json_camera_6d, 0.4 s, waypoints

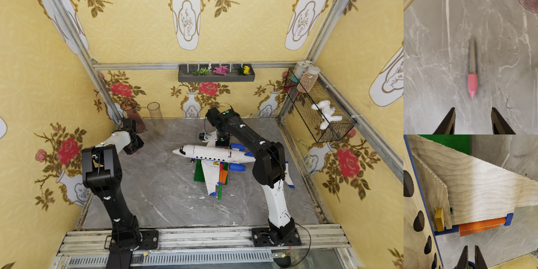R 111 50 869, 12 46 88, 12 -89 44, 8. L -389 82 952, -25 34 91, 72 -56 40, 40. Camera 849, 0 -64 -77
{"right": {"position": [0.111, 0.050, 0.869], "rotation": [-0.985, -0.058, 0.162, 0.125, -0.888, 0.442], "gripper": 0.008}, "left": {"position": [-0.389, 0.082, 0.952], "rotation": [-0.645, -0.757, 0.104, 0.723, -0.561, 0.403], "gripper": 0.040}}

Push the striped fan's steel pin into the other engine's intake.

{"right": {"position": [0.111, 0.053, 0.867], "rotation": [-0.985, -0.043, 0.165, 0.115, -0.884, 0.453], "gripper": 0.007}, "left": {"position": [-0.389, 0.082, 0.951], "rotation": [-0.647, -0.755, 0.106, 0.723, -0.563, 0.401], "gripper": 0.040}}
